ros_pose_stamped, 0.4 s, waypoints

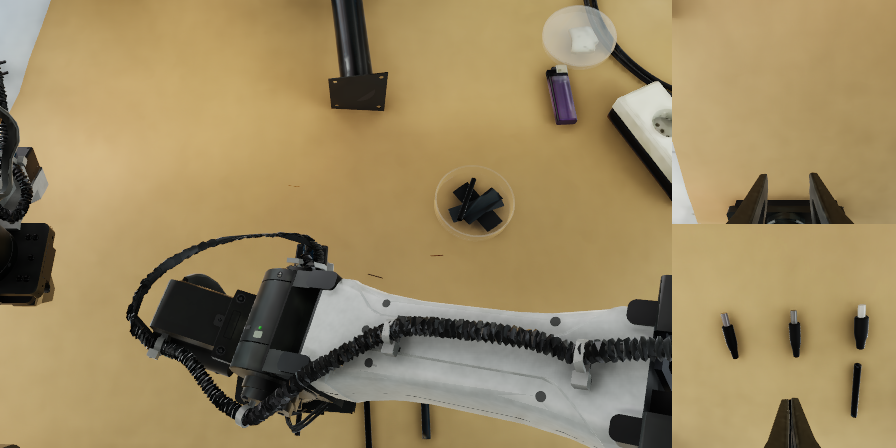R 120 41 54, 8 2 -100, -7 -100 -3, 2. L 196 308 93, -1 0 -100, 0 -100 0, 30. Camera 2 -3 711, 40 2 -92, 1 -100 -1
right_pose: {position: {x: 0.1196, y: 0.0406, z: 0.0545}, orientation: {x: -0.998, y: 0.036, z: -0.040, w: 0.014}}
right_gripper: {position: 0.0025}
left_pose: {position: {x: 0.1965, y: 0.3078, z: 0.0935}, orientation: {x: 1.000, y: 0.000, z: -0.007, w: 0.001}}
left_gripper: {position: 0.0301}

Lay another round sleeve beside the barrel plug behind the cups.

right_pose: {position: {x: 0.1138, y: 0.0389, z: 0.0258}, orientation: {x: -1.000, y: 0.000, z: -0.023, w: -0.005}}
right_gripper: {position: 0.0000}
left_pose: {position: {x: 0.1979, y: 0.3079, z: 0.0936}, orientation: {x: 1.000, y: 0.002, z: -0.002, w: -0.005}}
left_gripper: {position: 0.0311}
